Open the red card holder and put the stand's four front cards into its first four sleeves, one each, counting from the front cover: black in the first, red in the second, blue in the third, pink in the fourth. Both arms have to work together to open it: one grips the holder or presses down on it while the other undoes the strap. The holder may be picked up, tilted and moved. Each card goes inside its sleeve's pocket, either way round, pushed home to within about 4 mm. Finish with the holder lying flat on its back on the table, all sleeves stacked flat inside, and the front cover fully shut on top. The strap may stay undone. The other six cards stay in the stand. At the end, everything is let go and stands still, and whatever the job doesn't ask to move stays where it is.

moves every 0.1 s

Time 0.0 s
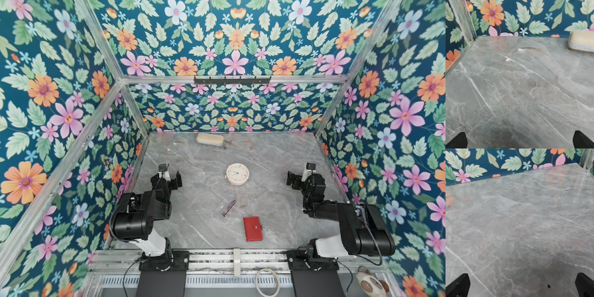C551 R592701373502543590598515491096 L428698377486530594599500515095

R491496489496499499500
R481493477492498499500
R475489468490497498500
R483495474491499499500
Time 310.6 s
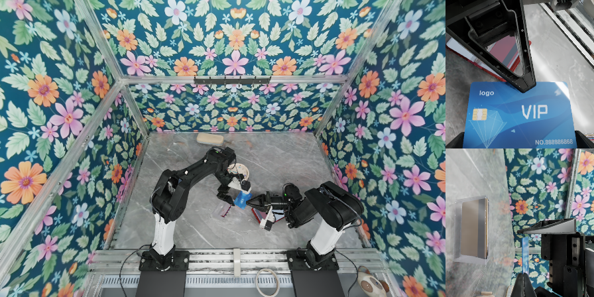C551 R527698332400508505492401508001 L520693337555574461448494415094

L501492499503498498500
L499492500503498498500
L499492500503498498500
L499491500503498498500
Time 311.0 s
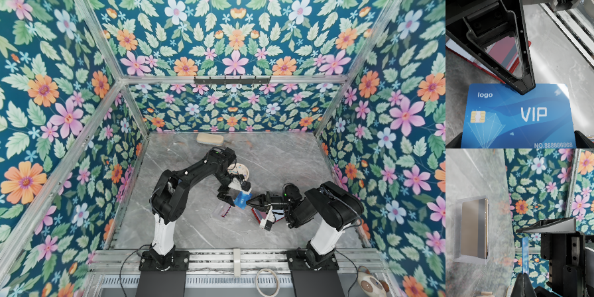C551 R527698332400508505492401508001 L520693336555574462449494414094

L500491500503499498500
L501494501
hold
L500503500
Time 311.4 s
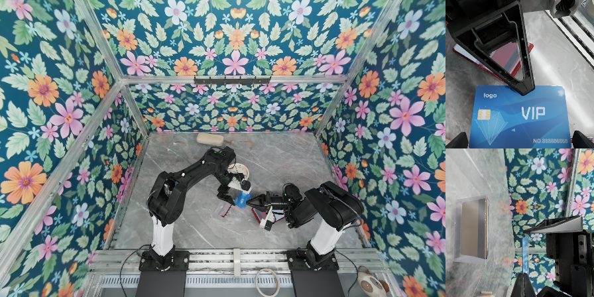C551 R527698332400508505492401508001 L520691337557574465449498414094

L499503500
hold
hold
hold
L500501500499500501485
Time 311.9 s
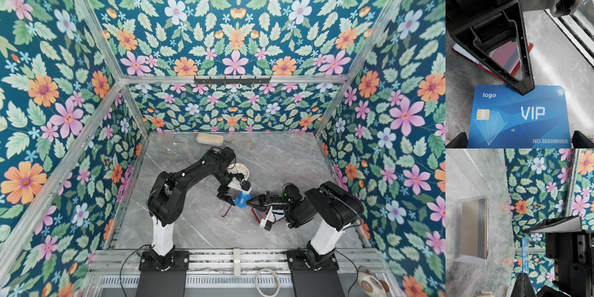C551 R527698332400508505492401508001 L520691336557574464449497414091

L500501500499500501485
L500501500499500500491
L500501500500500500495
L500501500500500500495
L500501500499500500495
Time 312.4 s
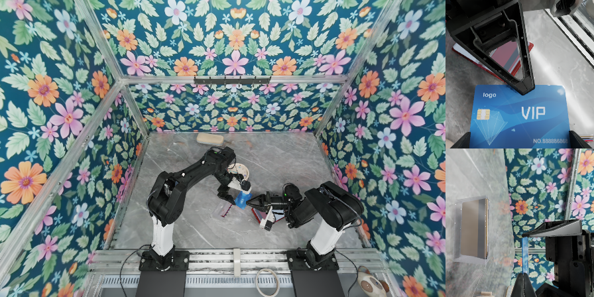C551 R527698332400508504492401508001 L520691336557574465449498414085

L500501500499500500480
hold
hold
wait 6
R499500500500500499514
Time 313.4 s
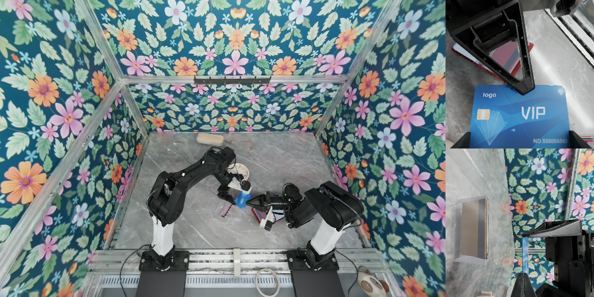C551 R527698332400508504492401508002 L520691336557574464449497414085

R500500500500500499509
R500499500500500500506
R500496501 L501498500
R499495501 L501497500
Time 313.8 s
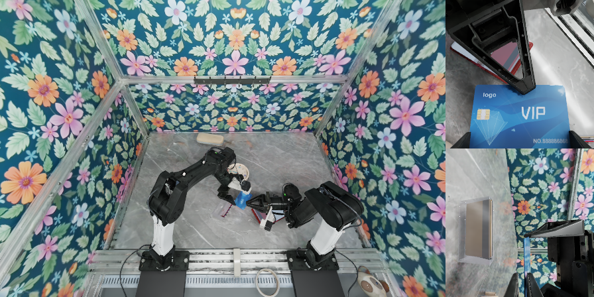C551 R527699331401509504491401510009 L520692336556574464449497414084

R499495501 L501497500
R500496501 L501497500
R500496501502500501507 L501497500
R500497501501500501507 L500498501
R499498501501500500505 L500498501
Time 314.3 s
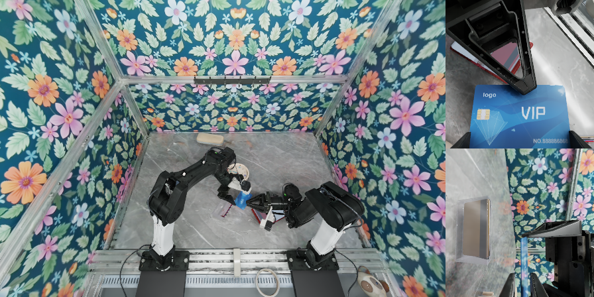C551 R527698331400509504492401508015 L520692336556574464449497414084

R499498500 L500498500
R500499501 L501498500
L501498500
R506504497
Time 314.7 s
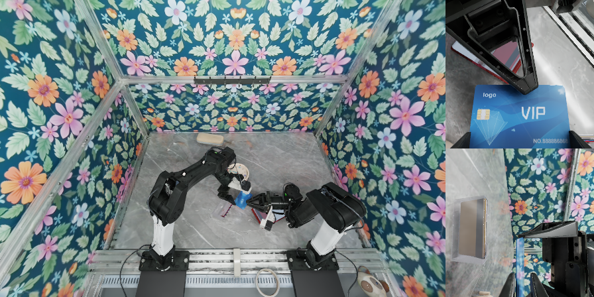C551 R527697332400508504492401507016 L520692337557574464449497414084

R510504493
R515503491
R518503489
R519503493492501499500
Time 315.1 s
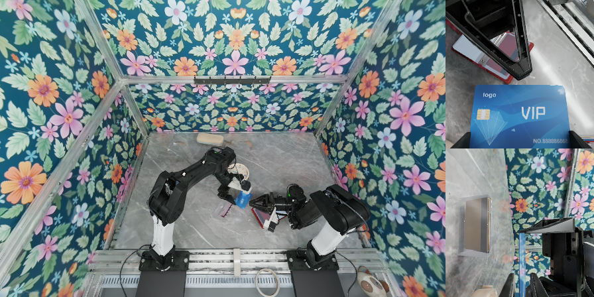C551 R531697331401508506492401508016 L520692337557574464449497414084

R519505496484503498500
R519506499477505497500
R519508500471506496500
R519512501467507495500
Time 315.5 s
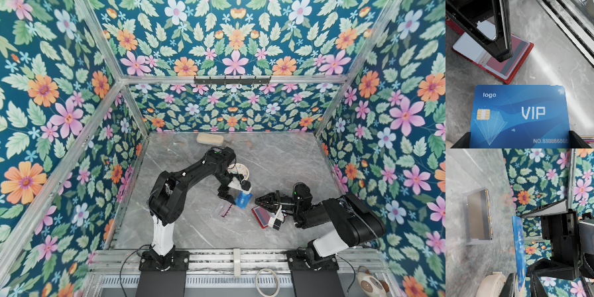C551 R538696332401511512492403522016 L520692337557574464449497414084

R519514501465507495500
R519515503464507495500
R519514503464507496500
R519514502464507496500
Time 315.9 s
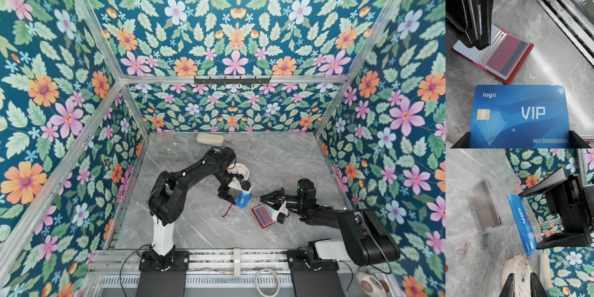C551 R544697335404519518492413548016 L520692337557574464449497414084

R518513499464507497500
R518512498465507497500
R518511498465507497500
R518510498466507497495
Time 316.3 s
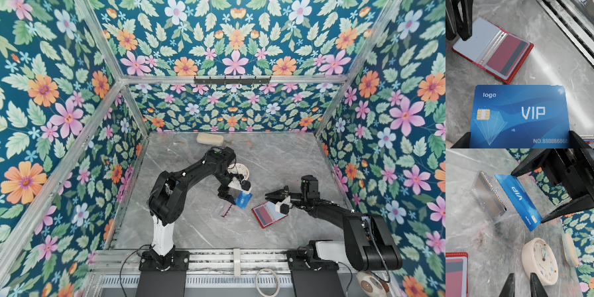C551 R550697337406528521495430572015 L520692337557574464449497414084

R519510497466507497500
R519512496466507497500 L506501497500493502490
R519514496465508497500 L512503494500486504490
R518514494465508497500 L517505490501480506490
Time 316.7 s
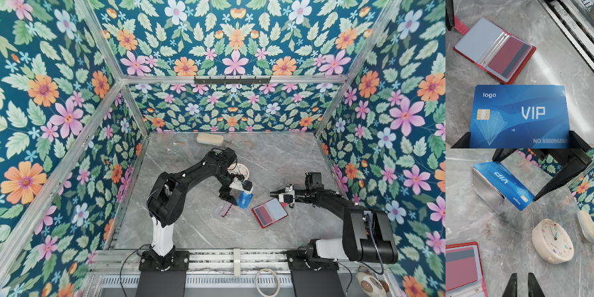C551 R556697339409536521501452588012 L522692335558574466455495411084

R517513494466508497500 L519507491502477507490
R517513493466508497500 L520508497503474508490
R517513492466508497500 L520510502503472508490
R516513490466508497500 L519512504503471509490
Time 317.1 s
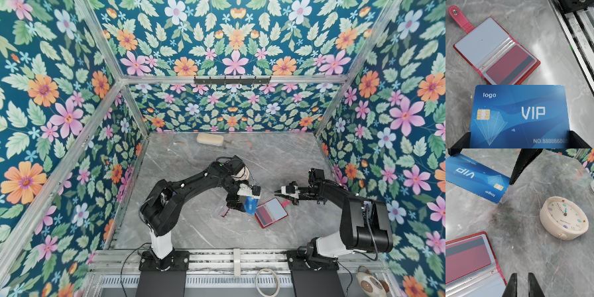C551 R562699341412545518508476597012 L529693330558578477473491404084

R514512489466508497500 L519511504504470508490
R512511487465509497500 L518510505504470508490
R511511487465509497500 L517509506505469507490
R511511487465510497500 L516509508506469507490
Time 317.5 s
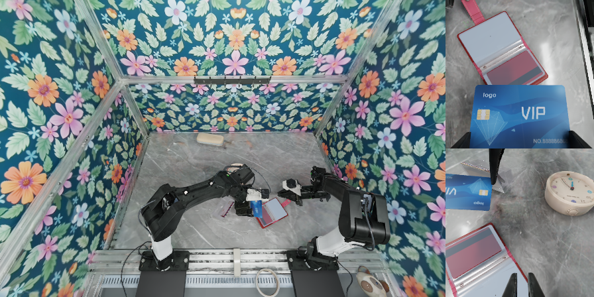C551 R566700341416552514516501599012 L536697328554583489497489401084

R511512487465510497500 L515510508506469507490
R511512486465510497500 L515511508506471506490
R511512486465510498500 L514514508506474505490
R511512485465510498500 L514518509506477504490
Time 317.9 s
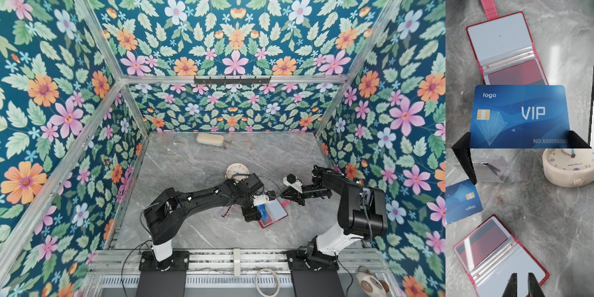C551 R569703341419558507527525593012 L541698326550586502518491402084

R511511484465510498500 L514522510505480504490
R510511483465510498495 L514527509505482504490
R509510482465510498495 L514528509505483504490
R509510482464510498500 L515525509506483503490
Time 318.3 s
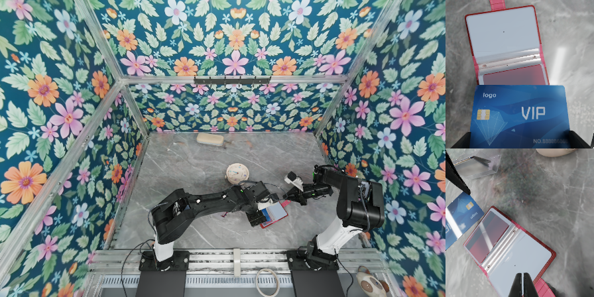C551 R573705341422562500537547580004 L544705325545589508532492405084

R509510482464510498500 L515524509507483502490
R509509482465510498500 L516522510507484502490
R508507481467509498500 L516519511507485501490
R506505482472507499500 L514515512507487500490
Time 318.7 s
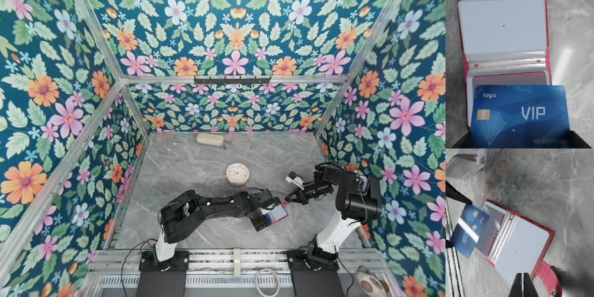C551 R576708340423564492546563562004 L547712323540591513542494409084

R505504482473506500500 L510509513507490499490
R505503482473506500500 L508504513507493499490
R504503483473506500500 L507502513507494499490
R504502483474506500496 L506503512506496499490
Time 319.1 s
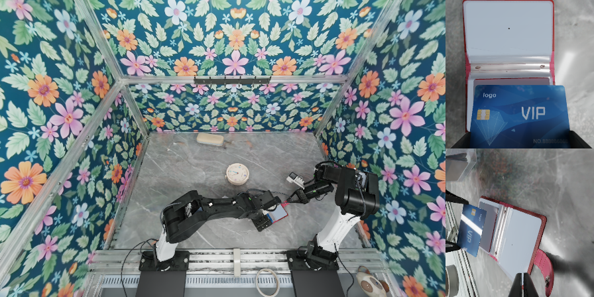C551 R578710340424564486552571548002 L548712324539591515546495411084

R504502482474506500500 L506504511506496499490
R504502482474506501500 L505505510506497500490
R502500482477505501500 L504504509505497500490
R499498483482503502500 L503502506504498500490
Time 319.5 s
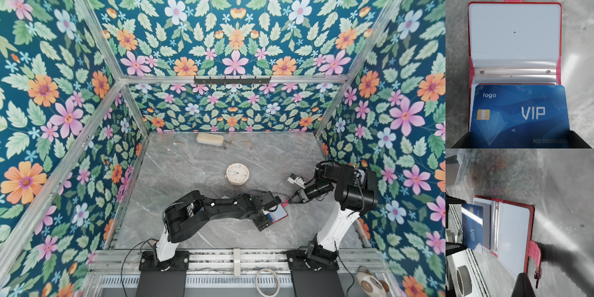C551 R580712340425563482556576534000 L548714326539590519547498412084

R497495484486501502500 L502499504503499499490
R497495485488500503500 L502498503
R497495486489500503500
R497495486490499503500
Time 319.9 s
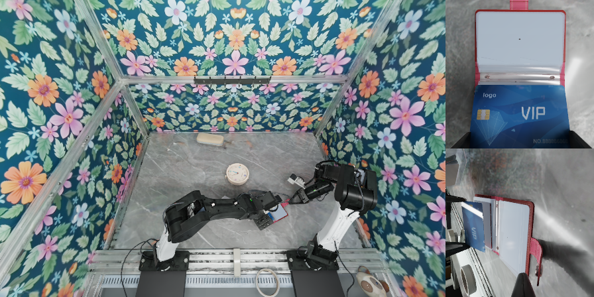C551 R580712339425563480556577530000 L549713327540589521548499412084

R497495487491500503500
R498496490493500503500
R498496493496500502500
R499498496
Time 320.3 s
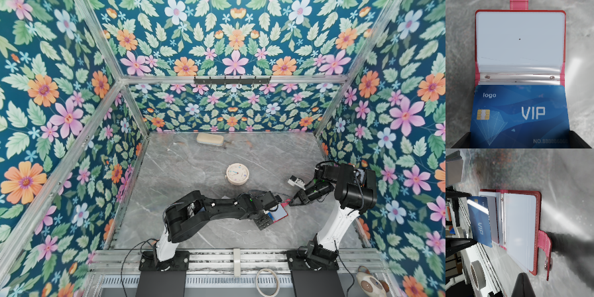C551 R579711337423560476555580524000 L549713327540589521548499412084

R499499498
hold
hold
hold
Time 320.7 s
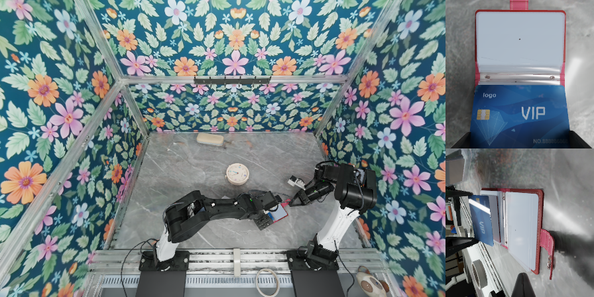C551 R579711337423559476554580524000 L549713327540589521548499412084

R498506498
R496512496
R494518494 L501502500
R493521495 L502503501499500501490
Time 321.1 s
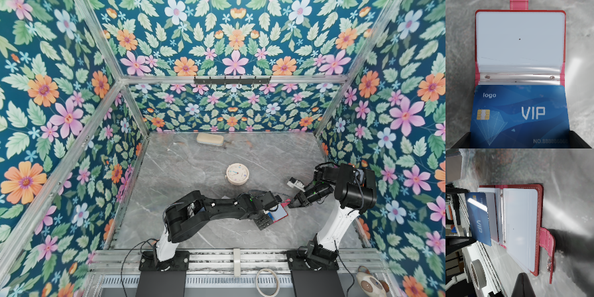C551 R579713335423559475554581523000 L549713327540589521548499412084

R495517499 L502503501
R494515501 L503504502
R493513501 L502505502498500502490
R492513500 L502505502
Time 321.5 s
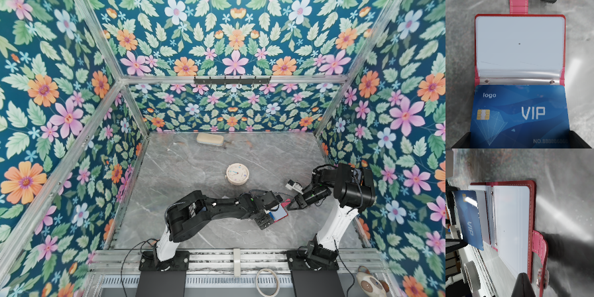C551 R578717333424559475554580525000 L551714328540589521548499412084

R493511500 L502505500
R495509502 L502506500498500502490
R496507503 L502507500497500502490
R496507503 L503508501497500503490
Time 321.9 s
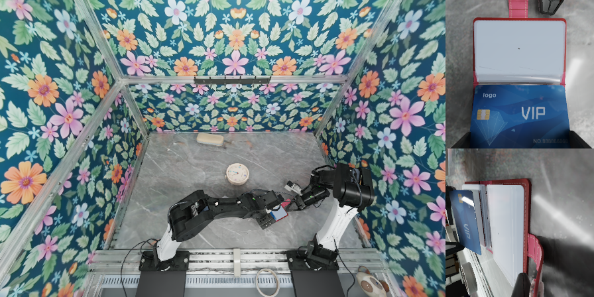C551 R577719333424560475555580525000 L552714328539590521548499412084

R495507502 L503508501497500503490
R495506502 L502506500497500502490
R495504502 L499505499497500502490
R496503502 L498504498497500502490
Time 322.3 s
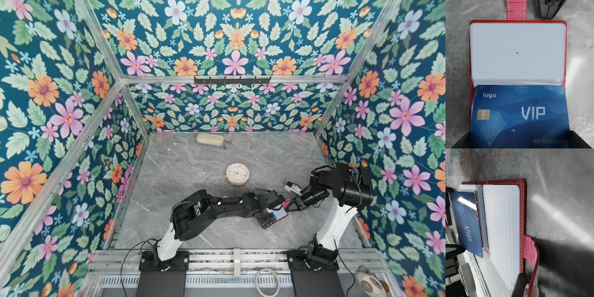C551 R577719333424560475555580525000 L553715328538590520548499412084

R496502502 L498504499
R496502502 L499504499
R496502502 L498504499
R497501502 L498504499
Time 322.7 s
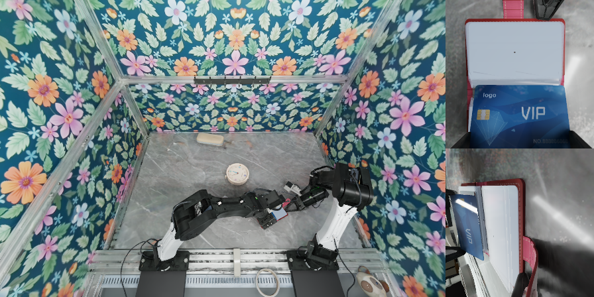C551 R576720333424560476555580524000 L553716328537591519548498412084

R498501502 L498502500
R499501502
hold
hold
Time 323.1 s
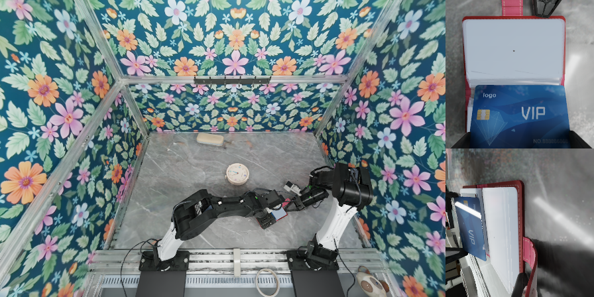C551 R576720334423559476554581524000 L553716328537591518548498412084

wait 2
L499502502501499500490
L499504504501498500490
L499505504
L500505504
L501505504
L502504504
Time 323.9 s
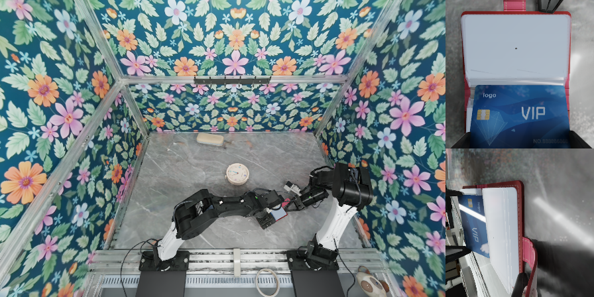C551 R576720334423559476554581524000 L552718328536592518549498413084

L502502504
L502500504
L502500504
L502500503
L502500503
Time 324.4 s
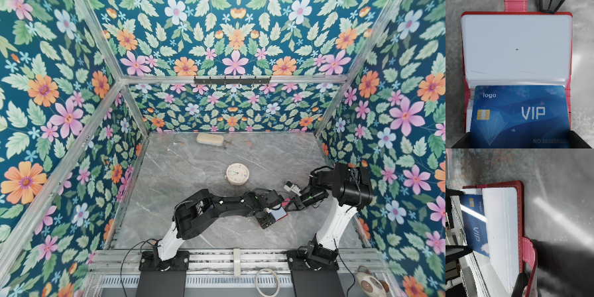C551 R576720334423559476554581524000 L553718329536592518549498413084

L501500503
L501501502
hold
L499502500
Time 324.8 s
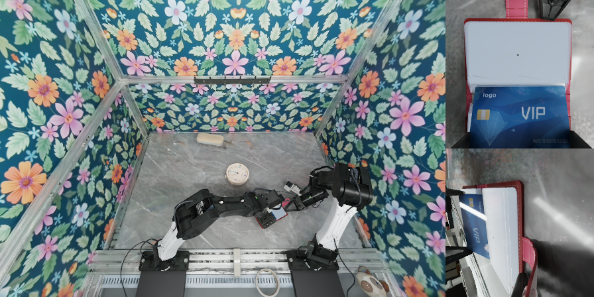C551 R576720334423559476554581524000 L553718329537591519549498413084

L498502500
L498501499
L498501499
L498501499
L498501499
L499501499
L500500500500500499490
L501500500
L503499501
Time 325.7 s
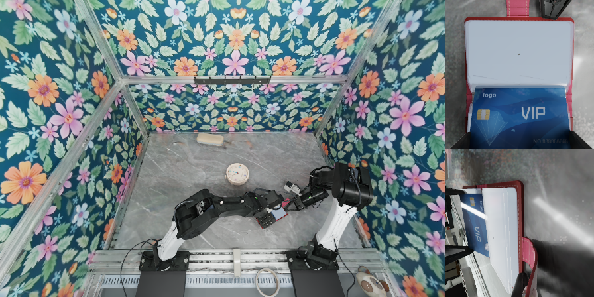C551 R576720334423559476554580524000 L553718329537591519549498413084

L504497501501500498490
L506496502501500497490
L505496502
L504497501
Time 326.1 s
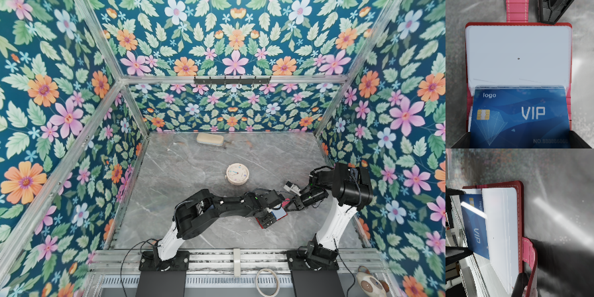C551 R576720334423559476554580524000 L554718330538590520549498413084

L503498501
L503498501
L503498501
L503498500
L502498501
L502498501
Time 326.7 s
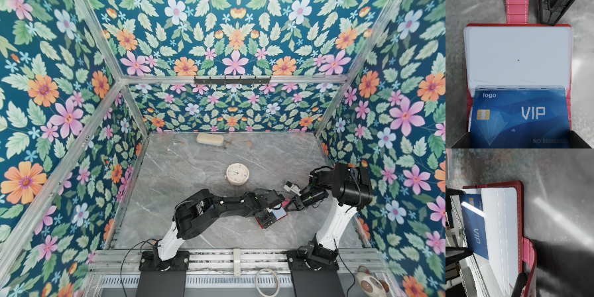C551 R576720334423559476554580524000 L554718330538590520549498413084

L502498500
L502498500
L501499501
L501498501
L501498500
L501498500
L501498501
L501498500
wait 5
L499499500
L498499499500500501490
L497499499
